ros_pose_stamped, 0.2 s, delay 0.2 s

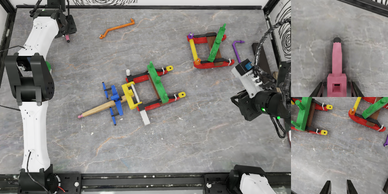R 236 -276 215, 46 28 -85, 51 -86 0, 22. L 621 324 16, 47 15 -87, 32 -95 0, 38. Camera -7 5 853, 36 -2 -93, -1 -100 2
right_pose: {position: {x: 0.2357, y: -0.2757, z: 0.2148}, orientation: {x: -0.926, y: -0.256, z: -0.267, w: 0.076}}
right_gripper: {position: 0.0224}
left_pose: {position: {x: 0.6207, y: 0.3240, z: 0.0162}, orientation: {x: -0.954, y: -0.157, z: -0.251, w: 0.040}}
left_gripper: {position: 0.0383}

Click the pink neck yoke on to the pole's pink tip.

right_pose: {position: {x: 0.2353, y: -0.2756, z: 0.2146}, orientation: {x: -0.926, y: -0.256, z: -0.266, w: 0.077}}
right_gripper: {position: 0.0226}
left_pose: {position: {x: 0.6217, y: 0.3243, z: 0.0160}, orientation: {x: -0.954, y: -0.157, z: -0.252, w: 0.039}}
left_gripper: {position: 0.0331}
